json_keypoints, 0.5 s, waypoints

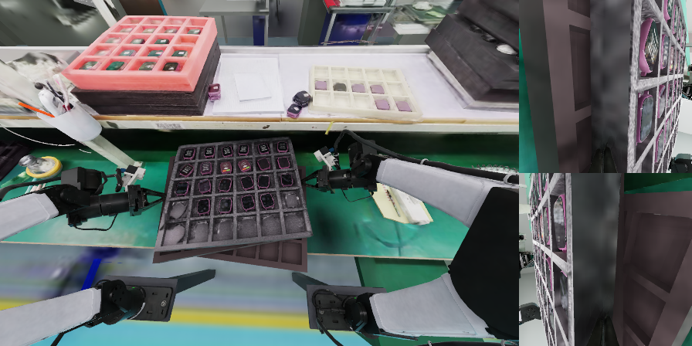R 348 -187 90, 15 82 -55, 9 -56 -82, 0. L 282 272 93, 40 -73 -56, 10 -57 81, 0. Camera 119 -53 567, 48 3 -88, 3 -100 -1
{"right": {"points": [329.9, -285.8, 155.7, 347.1, -181.2, 98.5, 349.0, -192.4, 82.1]}, "left": {"points": [233.2, 358.9, 159.9, 282.5, 266.1, 101.2, 280.6, 277.5, 84.9]}}

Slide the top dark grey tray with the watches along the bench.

{"right": {"points": [341.8, -251.6, 164.0, 347.5, -140.7, 117.5, 350.7, -150.0, 100.0]}, "left": {"points": [212.7, 354.7, 162.6, 264.1, 258.4, 112.0, 262.1, 268.4, 94.8]}}
